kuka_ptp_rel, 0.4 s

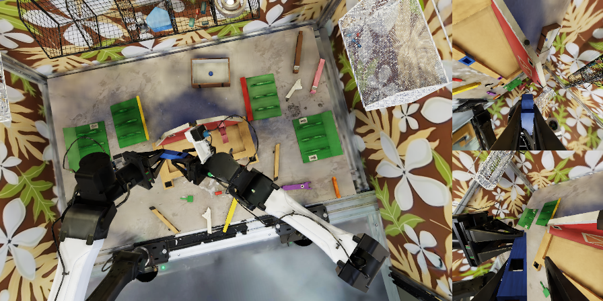R joints 42 85 58 4 -16 41, 305 48 238, 45 80 -39, 45 -58 -68, 47. L joints -19 78 66 -33 30 -106, 324 100 238, 42 -67 -62, 81 -4 59, 18. Camera 248 -70 867, 8 -2 -100, -21 -98 0

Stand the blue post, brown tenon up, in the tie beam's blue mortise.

R: PTP_REL {A1 0.63, A2 2.50, A3 1.19, A4 1.69, A5 0.74, A6 0.12}
R: GRIP(45.7)
L: PTP_REL {A1 0.00, A2 0.00, A3 0.00, A4 -0.08, A5 0.03, A6 0.00}
L: GRIP(0.0)
